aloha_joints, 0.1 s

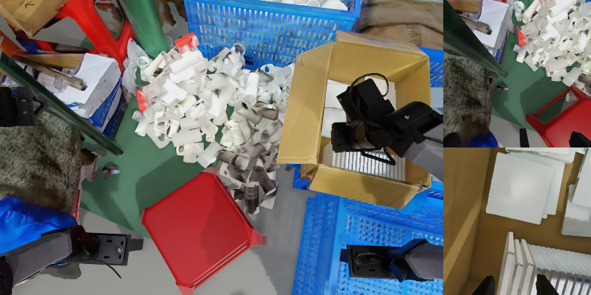R joints 31 90 73 -60 11 27, 294 -256 128, 28 -4 -96, 5 -100 6, 37. L joints 13 76 99 -83 7 11, 277 447 311, 50 0 -87, 2 -100 1, 92. Camera 46 27 794, 31 3 -95, 4 -100 -2
[0.234, 1.324, 1.732, -1.454, 0.128, 0.184, 1.00, 0.539, 1.570, 1.276, -1.043, 0.196, 0.465, 0.40]

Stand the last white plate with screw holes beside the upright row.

[0.234, 1.324, 1.732, -1.454, 0.128, 0.184, 1.00, 0.504, 1.558, 1.313, -1.028, 0.320, 0.182, 0.42]
